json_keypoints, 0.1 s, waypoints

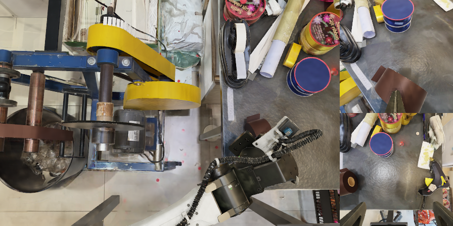R 278 -393 254, 48 -1 -88, 0 -100 2, 94. L 280 -170 107, 52 -48 -71, -69 -73 -1, 0. Camera 240 62 831, 14 -1 -99, -1 -100 1
{"right": {"points": [220.3, -390.9, 359.2, 277.4, -335.7, 252.7, 277.7, -449.7, 254.8]}, "left": {"points": [217.3, -112.5, 191.8, 272.8, -177.2, 106.8, 286.5, -162.7, 107.0]}}

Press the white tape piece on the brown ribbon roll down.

{"right": {"points": [220.3, -390.9, 359.3, 277.4, -335.7, 252.8, 277.6, -449.7, 254.9]}, "left": {"points": [218.2, -113.4, 193.1, 272.8, -177.2, 106.8, 286.5, -162.7, 107.1]}}
